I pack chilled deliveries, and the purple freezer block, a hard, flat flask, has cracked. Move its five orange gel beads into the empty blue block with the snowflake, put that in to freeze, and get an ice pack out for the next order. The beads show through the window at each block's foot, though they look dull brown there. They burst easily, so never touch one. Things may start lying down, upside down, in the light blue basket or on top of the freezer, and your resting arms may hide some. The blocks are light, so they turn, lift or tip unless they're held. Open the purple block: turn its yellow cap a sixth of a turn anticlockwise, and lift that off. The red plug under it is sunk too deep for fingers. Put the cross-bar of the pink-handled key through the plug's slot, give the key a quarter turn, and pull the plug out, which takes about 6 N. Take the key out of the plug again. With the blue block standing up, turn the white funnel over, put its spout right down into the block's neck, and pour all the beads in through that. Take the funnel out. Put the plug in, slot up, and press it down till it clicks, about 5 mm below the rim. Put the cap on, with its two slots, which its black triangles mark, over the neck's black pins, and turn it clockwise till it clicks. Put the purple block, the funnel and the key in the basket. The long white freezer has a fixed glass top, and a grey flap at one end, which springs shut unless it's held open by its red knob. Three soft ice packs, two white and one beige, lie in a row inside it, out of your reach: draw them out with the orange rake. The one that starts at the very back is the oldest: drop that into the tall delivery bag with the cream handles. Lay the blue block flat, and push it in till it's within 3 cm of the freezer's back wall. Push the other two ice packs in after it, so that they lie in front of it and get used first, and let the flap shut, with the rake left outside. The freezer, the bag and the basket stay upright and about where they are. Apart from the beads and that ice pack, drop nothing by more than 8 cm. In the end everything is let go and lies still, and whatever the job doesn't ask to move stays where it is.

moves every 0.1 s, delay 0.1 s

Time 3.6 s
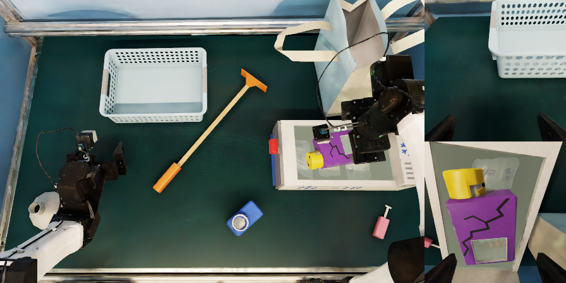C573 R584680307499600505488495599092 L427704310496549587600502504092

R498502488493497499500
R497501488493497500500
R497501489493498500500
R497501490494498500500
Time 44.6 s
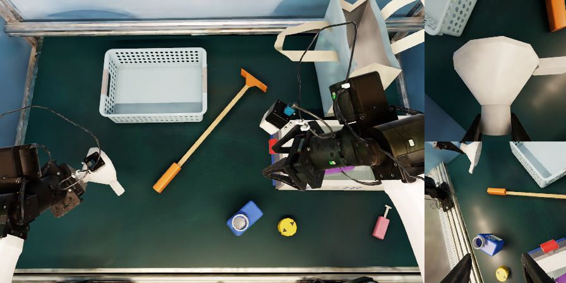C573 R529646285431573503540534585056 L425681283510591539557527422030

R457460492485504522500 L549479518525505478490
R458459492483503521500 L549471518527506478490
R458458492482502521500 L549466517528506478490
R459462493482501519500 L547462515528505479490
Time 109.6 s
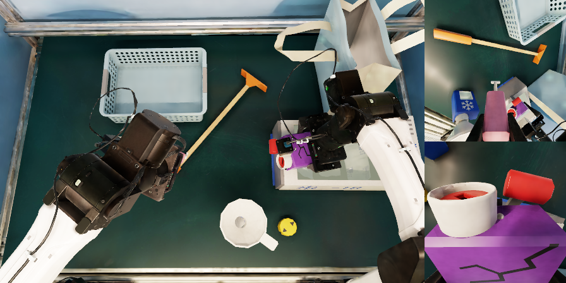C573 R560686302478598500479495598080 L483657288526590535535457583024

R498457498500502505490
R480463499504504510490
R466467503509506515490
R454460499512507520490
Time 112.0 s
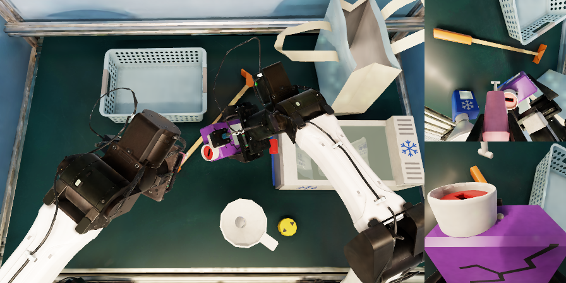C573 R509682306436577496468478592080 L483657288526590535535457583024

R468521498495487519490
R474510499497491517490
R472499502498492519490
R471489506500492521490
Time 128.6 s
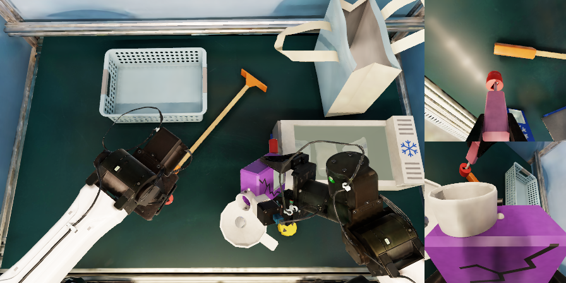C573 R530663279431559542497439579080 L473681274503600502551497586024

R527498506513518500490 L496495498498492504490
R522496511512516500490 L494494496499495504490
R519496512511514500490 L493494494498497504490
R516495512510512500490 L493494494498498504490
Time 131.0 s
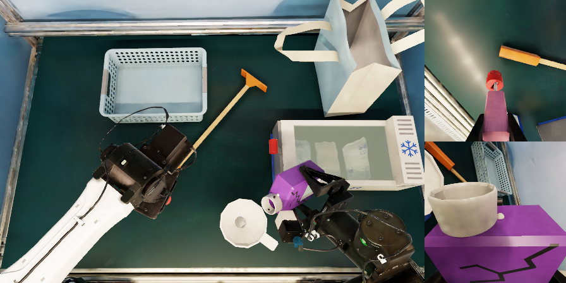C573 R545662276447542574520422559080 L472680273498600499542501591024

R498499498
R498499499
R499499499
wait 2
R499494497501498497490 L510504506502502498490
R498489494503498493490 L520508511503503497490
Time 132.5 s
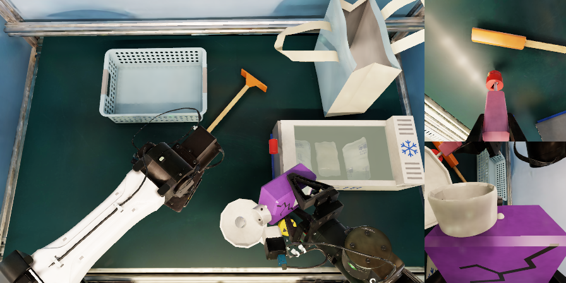C573 R538657272449542576500412548080 L485689278501600502550498587024

R503502503510505480490 L497512497
R505499503510505482490 L497507497
R505496504510505483490 L496506497
R506496504510505484490 L496506496
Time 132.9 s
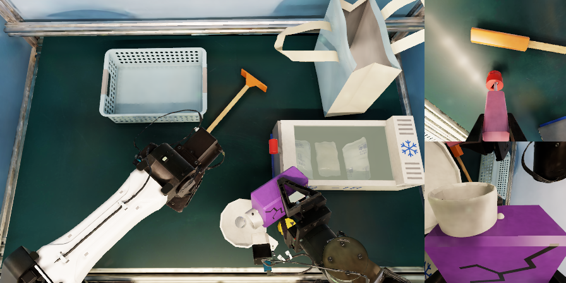C573 R536657271456542579486410541080 L485691278500600501550499587024

R506497503509505483490 L496506496
R505497502509504483490 L496506496
R505497502509504483490 L497504497
R505497502509504483490 L499502499
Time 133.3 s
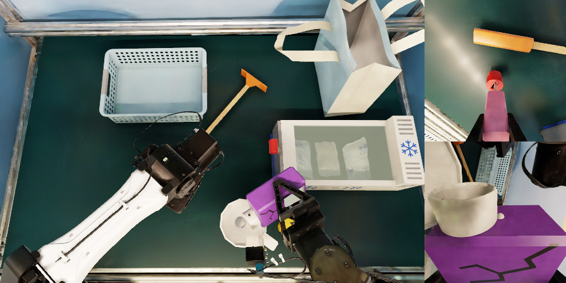C573 R534656271461541583475409533080 L484692277499600500550500587024

R505497502509504483490
R505496502509504483490
R504496501509504483490
R504499501509504482490
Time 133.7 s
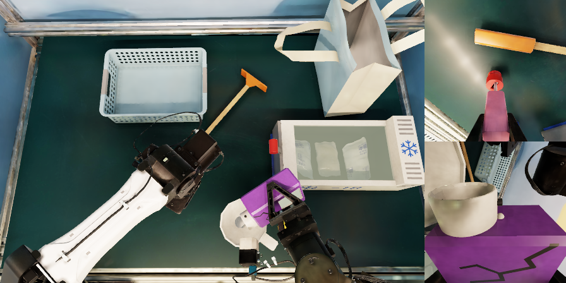C573 R532655270466539586464411527080 L484693277499600500550500587024

R505501500509504481490
R506502500509504481490
R505502500509504481490
R504500500509504481490
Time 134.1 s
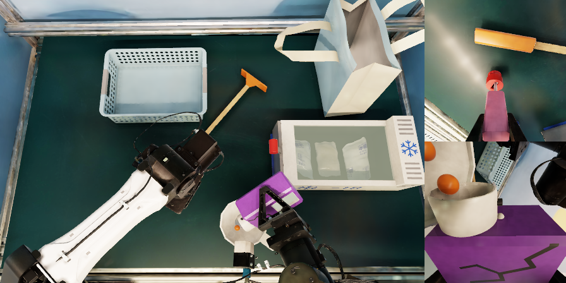C573 R531655269471537588452415520080 L484693277499600500550501587024

R504498500509504481490
R506497502507504485490
R508495502507505488490
R509493502507505489490
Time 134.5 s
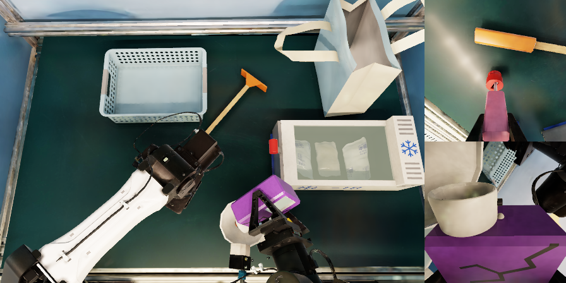C573 R529655268475535590443419515080 L484693277499600500550501587024

R508495501507505490490
R507497501506504489490
R507498502506505489490
R507499502504504490490
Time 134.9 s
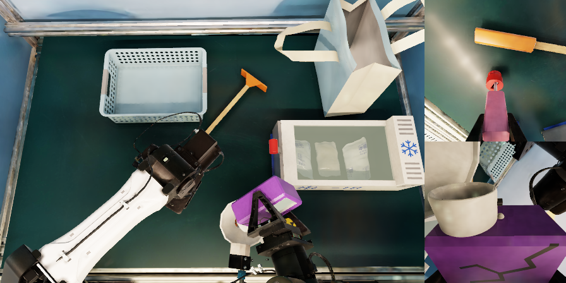C573 R529653268478531592440421512080 L484693277499600500550501587024

R507499502504504491490
R508500502503503493490
R508501502502503493490
R507502502502503493490
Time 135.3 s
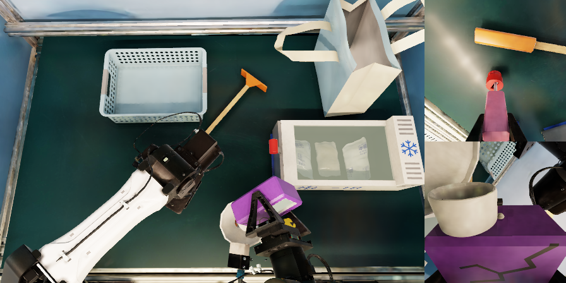C573 R529652268479530593438422511080 L484693277499600500550501587024

R507502502502503493490
R506502502502502494490
R505501501501501495490
R503501501
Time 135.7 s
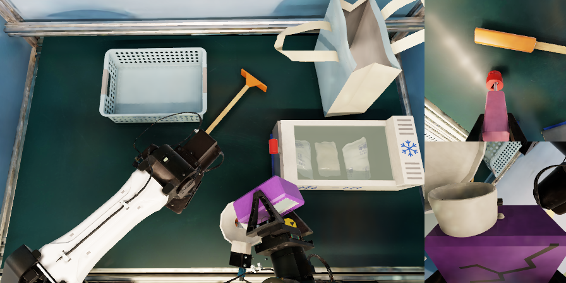C573 R530653268482530594435425511080 L484693277499600500550501587024

R502501501
hold
L500501501
L501503501501500500490
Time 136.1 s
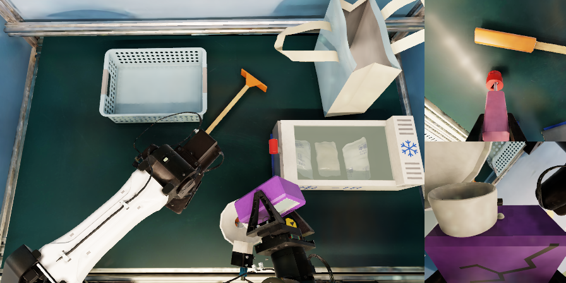C573 R530653268483530594433426511080 L484693277499600500550501587024

L501506501
L501508501
L499509500
L498511500
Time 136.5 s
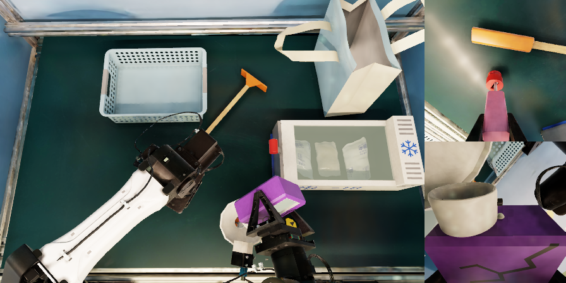C573 R530653268483530594433426511080 L485693277500600500550500587024

L498512500
L499511500
L499511499
L499511500
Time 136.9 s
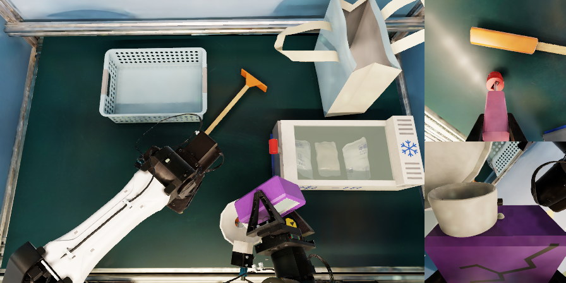C573 R530653268483530594433426511080 L484696277500600500550500587024

L500500500
hold
L500499500
hold
R503499500497500506490 L500499500500505500490
R506498502494500512490 L500499500500510500490
R510497504491500519490 L500499500500517500490
R510496504489499522490 L500499500500522500490
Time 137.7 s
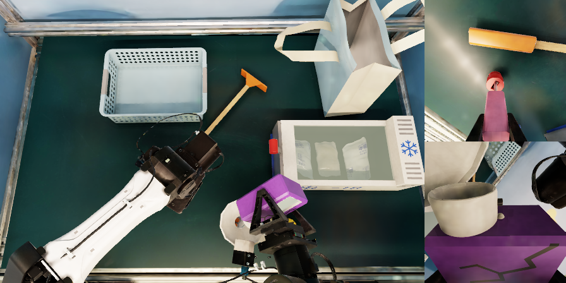C573 R532652269482531593438423514080 L485696277500600500554500584024

R504498501491498518490 L500499500500518500490
R500503500489496515490 L499499500500519500490
R497506501489496514490 L499499499500519500490
R498506502489497513490 L500499499500518500490
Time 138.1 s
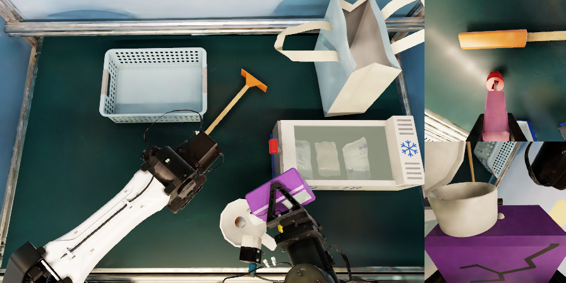C573 R536652271478535591452415521080 L485696277500600500569500573024

R499502500491497513490 L500499499501521500490
R499499498493497512490 L499499499501523500490
R498498498495498509490 L499499499501526500490
R496498497497498507490 L499499499501528500490
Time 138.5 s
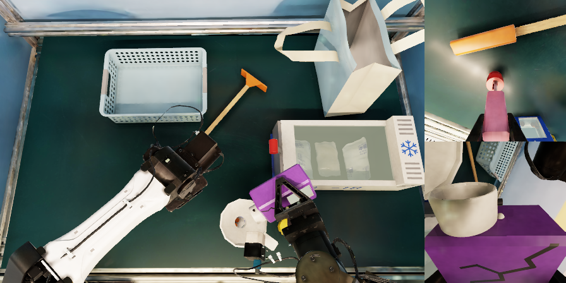C573 R538653272474540588461412528080 L485696277500600500581500558024

R495499498498498504490 L499499499501529500490
R496499498498499503490 L499499499501529500490
R497499498499499503490 L498499499501529500490
R497498499499499503490 L498499499501530500490
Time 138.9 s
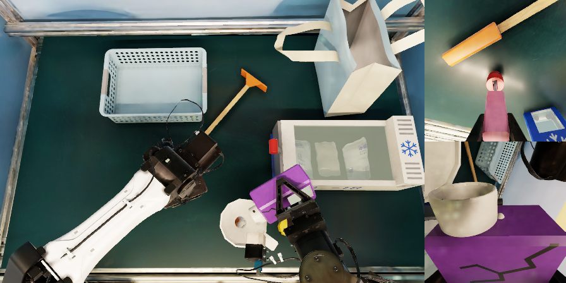C573 R537653272472540587462412529080 L485696277500600500594500535024

R497498499 L498499499501530500490
R498498499 L498499498501530499490
R499498500 L498500498500529499490
L498500498500529499490
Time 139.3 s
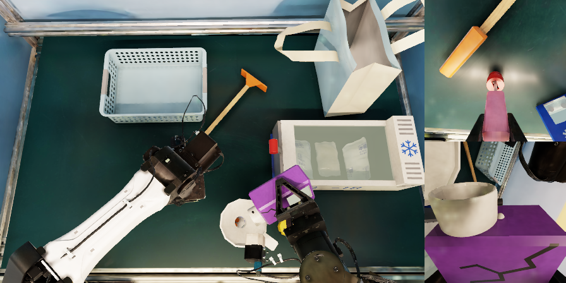C573 R537653271471541587464412529080 L485696277500600500600500507024

L498499497500529499490
L498499497500530499490
L498500497500530499490
L498500497500529499490
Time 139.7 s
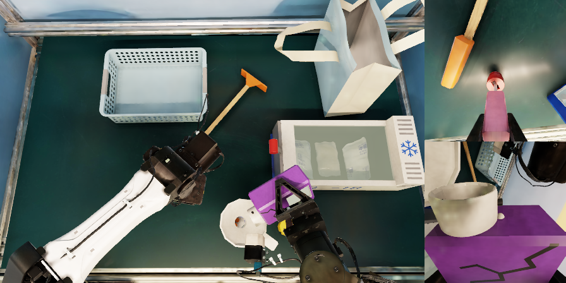C573 R536653271471541586464411530080 L485696277500600500598500480024

L497499497500529500490
L497500497500529500490
L497500497500529500490
L496500497500529500490
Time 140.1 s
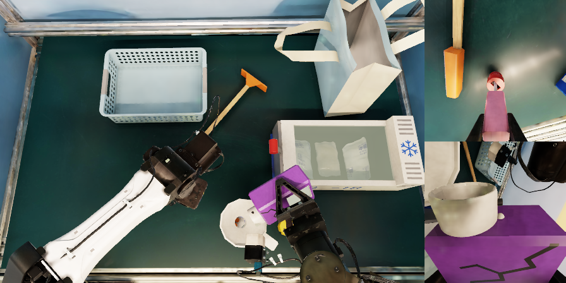C573 R537652271471541587464411529080 L485696277500600500589500454024

L496499497500529499490
L496500497500529500490
L496500497500529500490
L496500497500529500490
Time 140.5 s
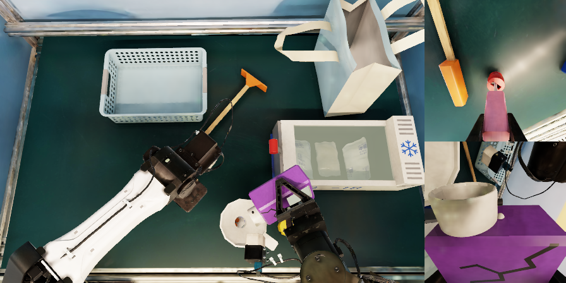C573 R537652271471541587464411529080 L485696277500600500573500431024

L495499497500523499490
L495500497500518500490
L495500496499511500490
L495500496499506500490
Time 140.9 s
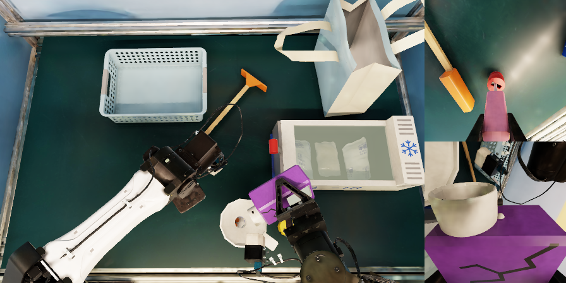C573 R537652271471540587464411529080 L485696277500600500556500417024

L495499496499503500490
L495500496
L495500496
L495500496
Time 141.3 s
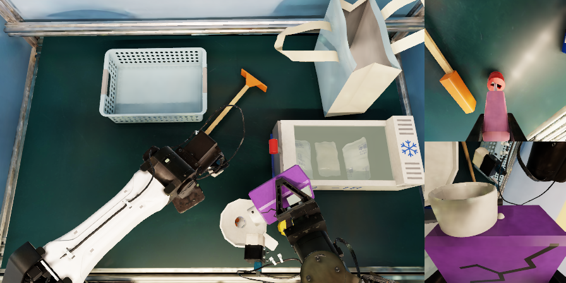C573 R536652271471540587465411529080 L485696277500600501552500415024

L496500496
L496500497
L497499498
L498500498
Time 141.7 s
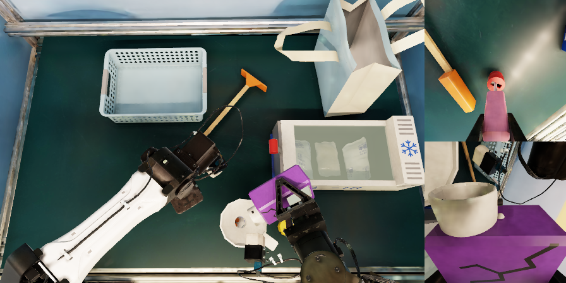C573 R537652271471540587465411529080 L484696277500600500552500415024

L498499499
L499500499
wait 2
L499499499500504500490
L499500499500507500490
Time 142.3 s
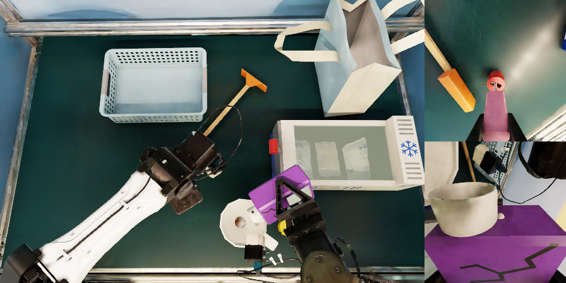C573 R537652271471540587465411529080 L484696277500600500552500415024

L499500500500514500490
L499500500500519500490
L500500501500523500490
L500500501500525500490
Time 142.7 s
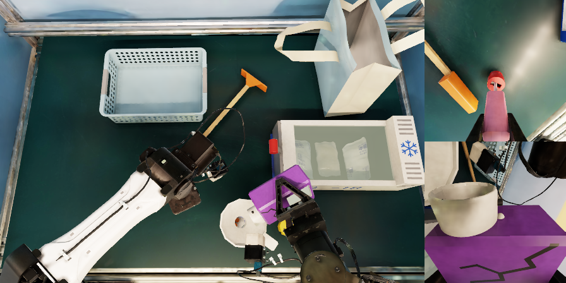C573 R536652271471540587464411529080 L484696276500600499541499409024

L500499501500526500490
L501499502500527499490
L501500502500523499490
L502500502500519499490
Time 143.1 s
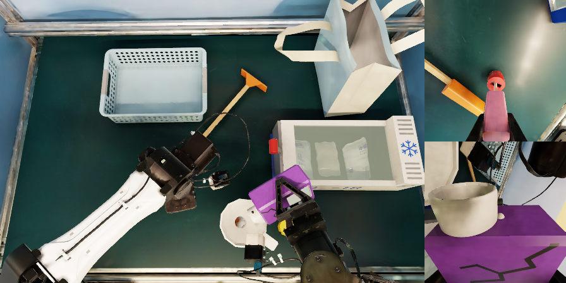C573 R536652271471540587464411529080 L483696276500600499518499402024

L502500502500513499490
L503499502500508499490
L503499502500504499490
L503500502
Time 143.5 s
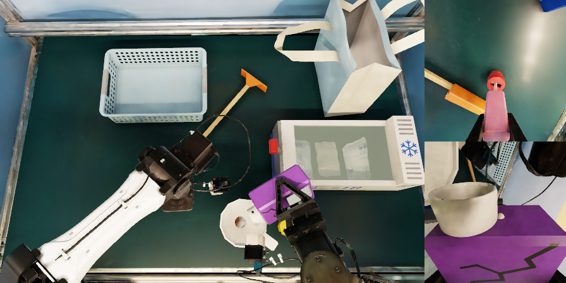C573 R536652271471540587464411529080 L483696276500600498505499400024

L503500502
L503500502
L503499502
L503499502
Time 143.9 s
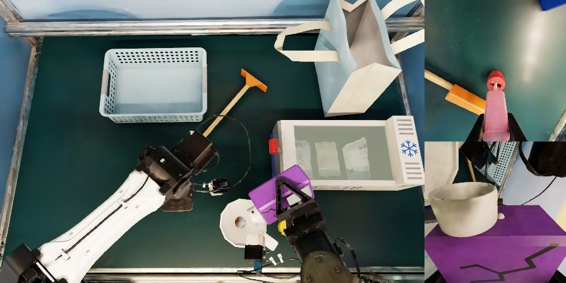C573 R536652271471540587464411529080 L483696276500600498504498400024

L503499502
L503499502
L503500503
L504500503
L504500504
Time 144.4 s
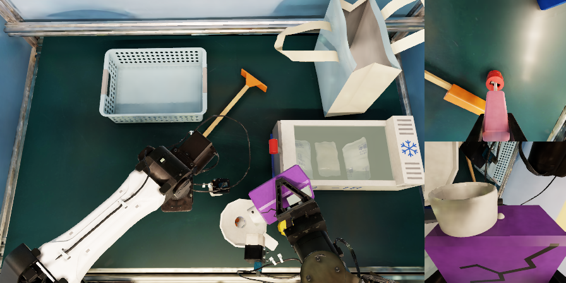C573 R536652271471540587464411529080 L482696276499600497504498400024

L503500503
L503500503
L502500503
L502500503
L502499503
L502500502
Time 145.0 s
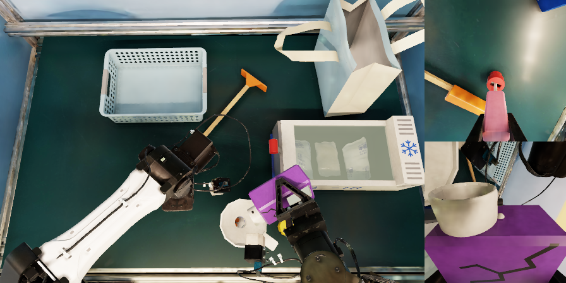C573 R537652271471540587464411529080 L483696276500600498504498400024

L501500502
hold
hold
hold
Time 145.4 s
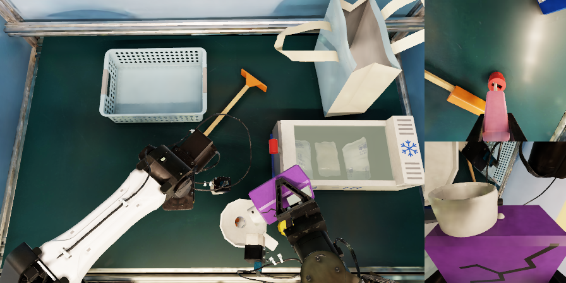C573 R537652271471540587464411529080 L483696277501600499504498400024

hold
L500500499500495500490
L500500499500489500490
L500500499500482500490
L500500499500476501490
L499500499500472501490
L499500499500470501490
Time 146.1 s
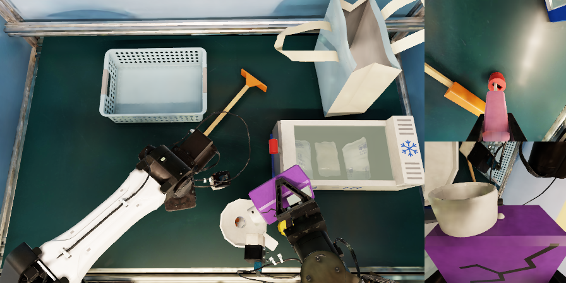C573 R537652271471540587464411529080 L483696277501600499519499402024

L499500499500470501490
L500500499500469501490
L499500499500469501490
L499500499500469501490
